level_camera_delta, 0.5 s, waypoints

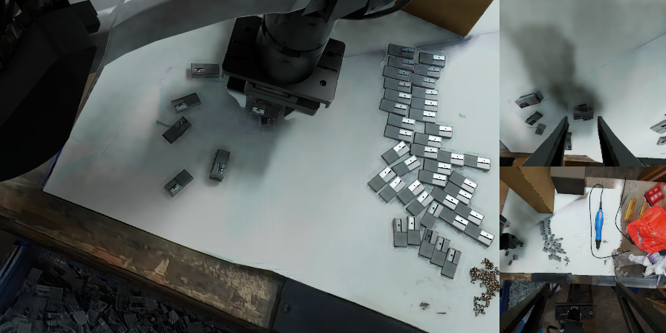R 418 387 159, 14 89 44, 95 -1 -30, 93. L 120 673 350, -1 100 -1, 97 0 -24, 41. Camera 699, 14 91 38, 99 -15 0

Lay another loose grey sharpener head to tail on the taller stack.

R500500500 L501507500501500500501
